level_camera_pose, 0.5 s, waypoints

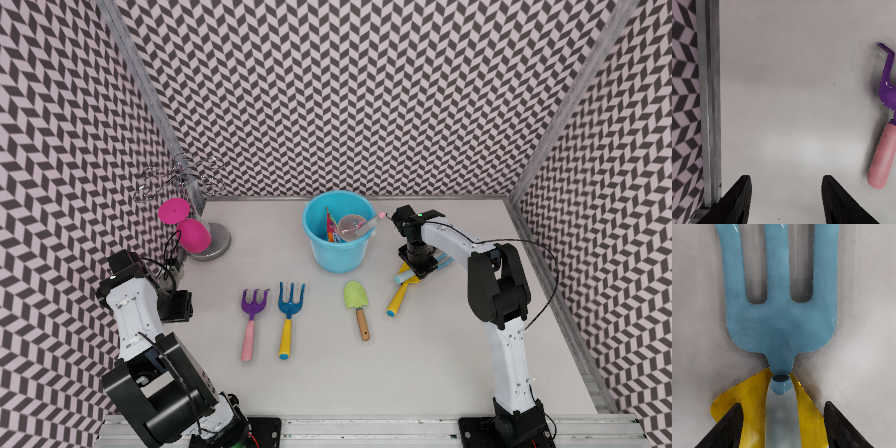R 242 863 536, 18 98 10, 50 -1 -86, 58. L -395 755 346, -2 97 25, 100 0 9, 51. Camera 884, -1 77 64, 100 1 0
R560716384518598510550499414058 L401689336498597525600500509051

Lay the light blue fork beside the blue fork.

R560717384517598509551499414017 L401689336498597524600500509051
